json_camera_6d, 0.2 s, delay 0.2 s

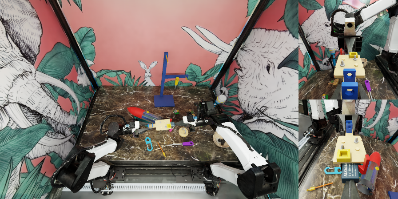R 156 139 683, -95 19 24, -9 -92 38, 0. L 3 149 675, 98 -15 -10, 10 92 -37, 20. Camera 886, 0 -62 -78
{"right": {"position": [0.156, 0.139, 0.683], "rotation": [-0.295, -0.342, -0.892, -0.091, -0.920, 0.382], "gripper": 0.000}, "left": {"position": [0.003, 0.149, 0.675], "rotation": [-0.148, -0.357, -0.922, 0.104, 0.922, -0.373], "gripper": 0.020}}

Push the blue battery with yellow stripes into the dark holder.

{"right": {"position": [0.150, 0.141, 0.686], "rotation": [-0.308, -0.329, -0.893, -0.093, -0.923, 0.372], "gripper": 0.000}, "left": {"position": [0.003, 0.149, 0.675], "rotation": [-0.148, -0.356, -0.923, 0.104, 0.922, -0.373], "gripper": 0.000}}
